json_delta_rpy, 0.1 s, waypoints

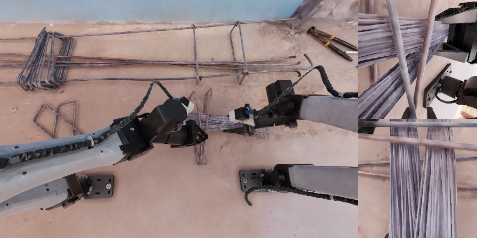R 189 -178 38, 0 82 -58, 100 0 0, 42. L 139 -82 88, 0 -81 -58, 2 -58 81, 16. Camera 59 8 567, 28 -3 -96, -3 -100 3

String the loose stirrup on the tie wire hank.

{"right": {"position": {"x": 0.3, "y": 0.5, "z": -0.1}, "rotation": {"roll": 0.6, "pitch": -0.1, "yaw": 0.1}, "grip": 0.00}, "left": {"position": {"x": -1.8, "y": 28.2, "z": 28.3}, "rotation": {"roll": 0.0, "pitch": 0.2, "yaw": 0.0}, "grip": 0.17}}
